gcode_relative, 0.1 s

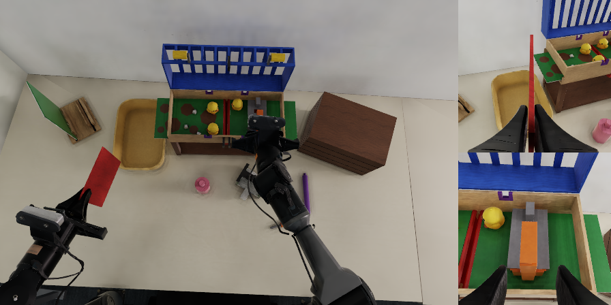R 480 -101 252, 74 3 -67, 4 -100 1, 39. L 275 290 333, 88 -21 -42, -24 -97 0, 4. Camera 195 -3 1002, 28 -2 -96, 5 -100 3

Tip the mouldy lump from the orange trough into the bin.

T1 G91 G1 X-0.2 Y-0.3 Z-0.3 A0.0 B0.0 C0.0 S40.0
T2 G91 G1 X0.0 Y0.0 Z0.0 A0.0 B0.0 C0.0 S0.0
